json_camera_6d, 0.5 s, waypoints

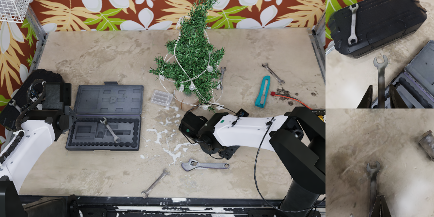R 214 100 899, 47 4 88, 69 61 -39, 0. L -338 35 867, -43 1 90, 73 -59 35, 21. Camera 853, -4 -51 -86
{"right": {"position": [0.214, 0.100, 0.899], "rotation": [0.552, -0.792, -0.260, 0.689, 0.609, -0.393], "gripper": 0.000}, "left": {"position": [-0.338, 0.035, 0.867], "rotation": [-0.536, -0.809, -0.244, 0.727, -0.588, 0.354], "gripper": 0.021}}

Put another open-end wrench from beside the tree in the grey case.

{"right": {"position": [0.214, 0.116, 0.908], "rotation": [0.576, -0.790, -0.210, 0.683, 0.606, -0.408], "gripper": 0.000}, "left": {"position": [-0.220, 0.043, 0.874], "rotation": [-0.516, -0.836, -0.185, 0.796, -0.548, 0.257], "gripper": 0.000}}
